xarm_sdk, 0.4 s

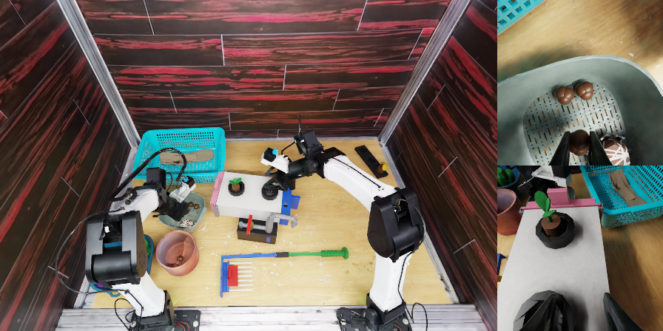R 397 -10 169, 10 79 -61, 98 -17 -6, 45. L 355 292 44, 33 -28 -90, -57 -82 4, 20. Camera -117 52 882, 63 0 -78, -1 -100 -1
right.set_servo_cartesian([397.3, -10.3, 168.7, -174.3, -52.2, 75.9])
right.set_gripper_position(404)
left.set_servo_cartesian([355.2, 292.0, 44.0, 177.5, -25.3, -34.0])
left.set_gripper_position(174)

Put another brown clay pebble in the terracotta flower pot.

right.set_servo_cartesian([462.6, -124.1, 185.8, -185.3, -62.4, 66.1])
right.set_gripper_position(407)
left.set_servo_cartesian([261.2, 294.8, 122.5, 179.3, -10.4, -38.9])
left.set_gripper_position(63)
